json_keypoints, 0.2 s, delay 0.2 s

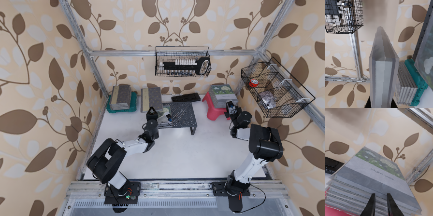R 489 -383 187, 100 7 2, 5 -86 51, 17. L 401 144 238, 99 11 1, 1 -1 -100, 14. Camera -120 71 887, 63 1 -77, 0 -100 -1
{"right": {"points": [368.9, -390.9, 183.9, 487.8, -367.3, 177.3, 489.5, -398.7, 195.9]}, "left": {"points": [281.3, 131.3, 237.1, 400.8, 143.9, 221.0, 400.4, 144.2, 255.4]}}

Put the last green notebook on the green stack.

{"right": {"points": [303.2, -312.0, 192.7, 421.8, -290.3, 179.0, 424.0, -318.0, 202.8]}, "left": {"points": [332.8, 248.8, 222.3, 452.5, 257.8, 211.9, 452.5, 257.7, 231.9]}}
